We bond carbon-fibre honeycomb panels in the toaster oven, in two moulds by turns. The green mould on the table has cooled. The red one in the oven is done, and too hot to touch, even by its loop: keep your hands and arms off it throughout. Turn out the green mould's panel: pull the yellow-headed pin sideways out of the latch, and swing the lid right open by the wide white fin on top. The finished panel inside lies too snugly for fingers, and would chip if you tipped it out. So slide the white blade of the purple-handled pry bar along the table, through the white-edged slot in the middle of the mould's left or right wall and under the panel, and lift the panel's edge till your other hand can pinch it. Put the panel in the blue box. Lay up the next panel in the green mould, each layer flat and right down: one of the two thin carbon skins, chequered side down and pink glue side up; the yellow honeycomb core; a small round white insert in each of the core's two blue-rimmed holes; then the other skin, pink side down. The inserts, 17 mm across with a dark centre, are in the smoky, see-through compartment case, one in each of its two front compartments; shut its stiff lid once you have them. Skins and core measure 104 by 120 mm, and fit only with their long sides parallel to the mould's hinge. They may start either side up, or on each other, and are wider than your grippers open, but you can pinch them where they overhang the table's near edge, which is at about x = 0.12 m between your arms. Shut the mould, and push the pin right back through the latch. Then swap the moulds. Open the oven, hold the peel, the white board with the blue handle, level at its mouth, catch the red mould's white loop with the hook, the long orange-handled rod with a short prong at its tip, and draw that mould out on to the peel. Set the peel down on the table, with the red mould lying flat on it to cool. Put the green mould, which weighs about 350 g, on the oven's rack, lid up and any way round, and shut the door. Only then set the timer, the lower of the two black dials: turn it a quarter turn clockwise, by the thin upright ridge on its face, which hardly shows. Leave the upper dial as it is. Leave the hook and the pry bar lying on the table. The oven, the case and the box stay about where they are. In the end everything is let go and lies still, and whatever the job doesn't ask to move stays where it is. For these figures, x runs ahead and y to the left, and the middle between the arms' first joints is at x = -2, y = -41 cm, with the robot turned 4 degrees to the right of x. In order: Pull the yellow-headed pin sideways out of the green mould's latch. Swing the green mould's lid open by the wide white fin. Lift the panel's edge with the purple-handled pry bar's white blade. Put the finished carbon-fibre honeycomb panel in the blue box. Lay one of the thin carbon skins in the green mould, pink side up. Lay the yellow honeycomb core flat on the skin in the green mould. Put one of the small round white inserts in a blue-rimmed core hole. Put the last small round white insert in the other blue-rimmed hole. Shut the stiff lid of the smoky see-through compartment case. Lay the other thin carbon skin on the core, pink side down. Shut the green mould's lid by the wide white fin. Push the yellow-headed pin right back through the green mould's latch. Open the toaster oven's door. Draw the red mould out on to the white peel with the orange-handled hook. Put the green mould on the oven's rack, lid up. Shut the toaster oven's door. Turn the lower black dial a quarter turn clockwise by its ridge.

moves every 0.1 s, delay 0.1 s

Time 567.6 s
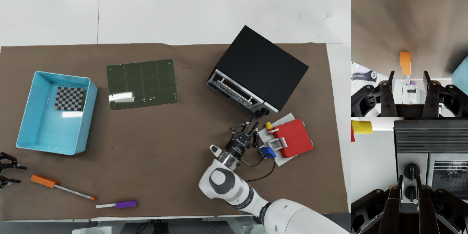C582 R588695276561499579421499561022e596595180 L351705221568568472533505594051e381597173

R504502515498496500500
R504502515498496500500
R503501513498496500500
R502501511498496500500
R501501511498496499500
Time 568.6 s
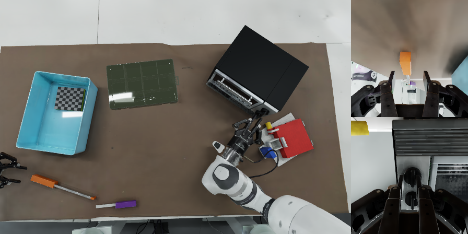C582 R590695280560500580420499560022e598595181 L351705221568568472533505594051e381597173

R500500506499497499500
R500499504
R500499501
hold
hold
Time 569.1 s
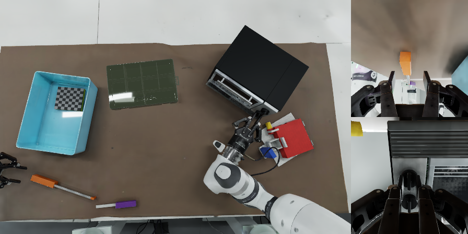C582 R590695282559501581419500559022e599595181 L351705221568568472533505594051e381597173

hold
R499499499
R499499499
R499499499
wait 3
R499499499500500500478
R500499499500500500478
R500499499500500500479
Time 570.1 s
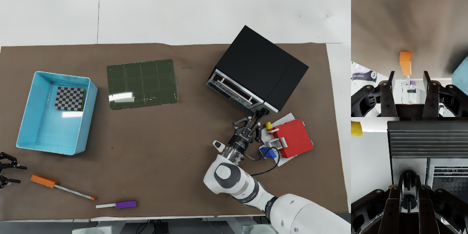C582 R591696282559501581419500559006e599595181 L351705221568568472533505594051e381597173

R499499499500500500494
R499499499500500500493
R499499499500500500493
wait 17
R499499499502500503493
R499499499504500506493
R499499499509500512493
R499499499514500518493
R499499499517500522493
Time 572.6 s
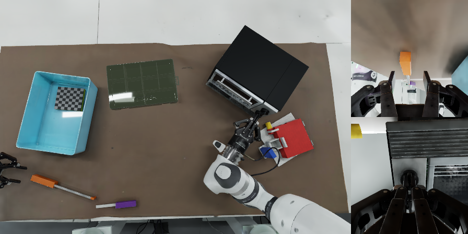C582 R591696282559501581419491558007e599595181 L351705221568568472533505594051e381597173

R499499499518500524493
R499499499519500525493
R500499499519500525493
R500499499519500525493
R500499499519500525493
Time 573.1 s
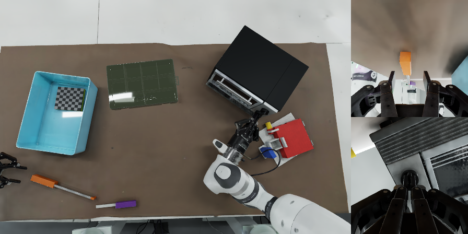C582 R590696282559501581427457553007e599595181 L351705221568568472533505594051e381597173

R500499499520500525493
R500499499520500525493
R500499499520500525493
R500499499520500525493
R500499499520500524493
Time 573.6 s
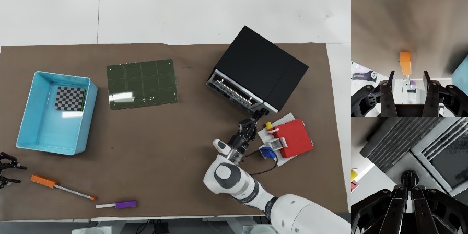C582 R590696282559502581445427541007e599595181 L351705221568568472533505594051e381597173

R500499499520500524493
R500499499520500524493
R500499499521500524493
R500499499521500524493
R500499499521500524493
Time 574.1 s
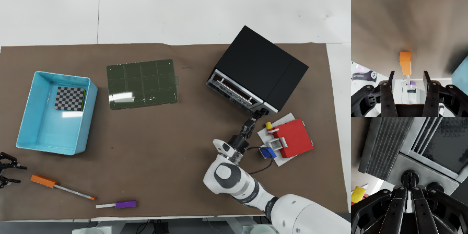C582 R590696282559502581470408524007e599595181 L351705221568568472533505594051e381597173

R500499499521500524493
R500499499521500524493
R500499499518500519493
R500499499514500514493
R500499499510500508493
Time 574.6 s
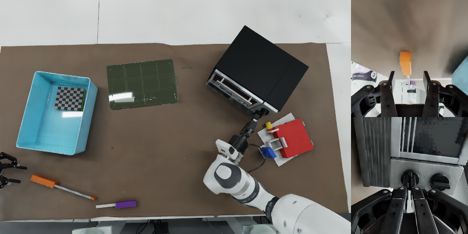C582 R590696282559503581496400506007e600595181 L351705221568568472533505594051e381597173

R500499499508500505493
R500499499506500503517
R500499499506500502517
R500499499505500502517
R503502500504500502507
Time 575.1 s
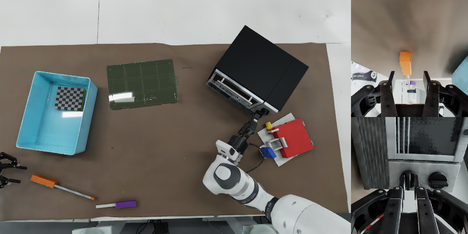C582 R588694281558501582498400502023e600595181 L351705221568568472533505594051e381597173

R509506502503501502500
R511508504
R508508504
R503507504
R499504503
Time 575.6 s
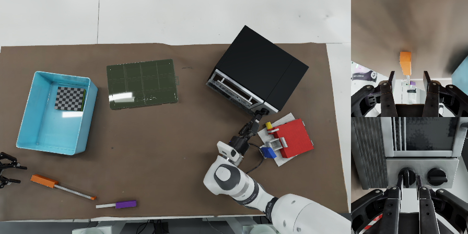C582 R591695281558499581500400499024e601595182 L351705221568568472533505594051e381597173

R497501502
R496498503
R497498503
R499498502
hold
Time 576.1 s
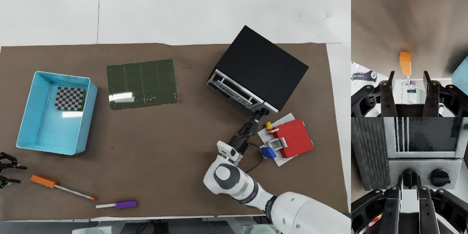C582 R591695281558499581500400499024e601596183 L351705221568568472533505594051e381597173

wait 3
R498501496
R495501493
R489500485
R483499477
R483490473
R485481473
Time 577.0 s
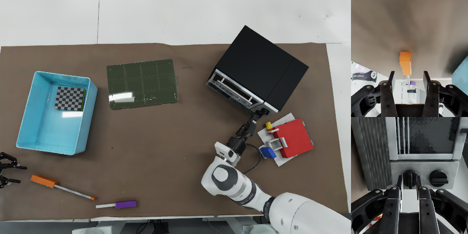C582 R586696279558500582501400500024e600595182 L351705221568568472533505594051e381597173

R493466479
R500452484
R505454487
R507464488
R508478488
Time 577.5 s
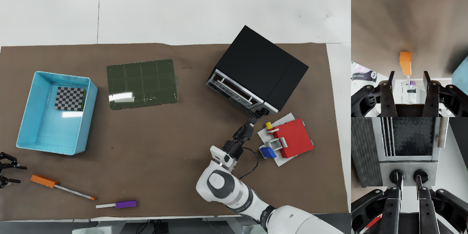C582 R582685276558499581501400498024e598592175 L351705221568568472533505594051e381597173

R509489488
R508495489
R507497491
R507496491
R505495492
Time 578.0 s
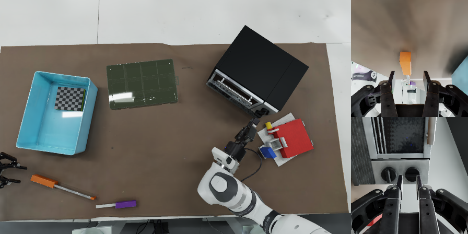C582 R584684275558499581500400499024e598590170 L351705221568568472533505594051e381597173

R504493494
R502494496
R501496498
R500499500
R499502501
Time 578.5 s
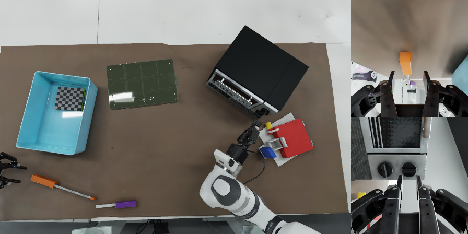C582 R585682273558499581500400499024e598588167 L351705221568568472533505594051e381597173

R499503502
R499503502
R499503502
R499503502
R499503502
R499503502
R499503502
R499503502
R499503502
R499502502
R499501502
R499500502
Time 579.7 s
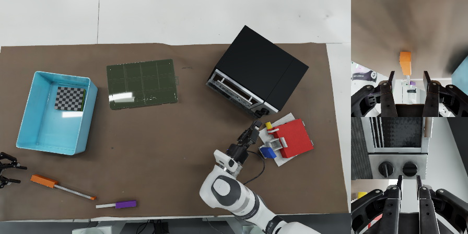C582 R585683273558500581500400500024e598588167 L351705221568568472533505594051e381597173

hold
hold
hold
hold
hold
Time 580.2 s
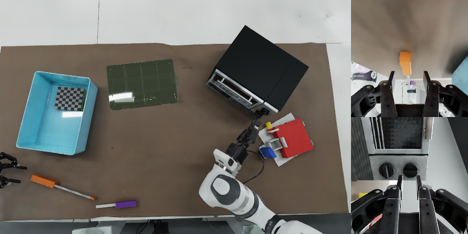C582 R584683273558500581500400500024e598589168 L351705221568568472533505594051e381597173

done
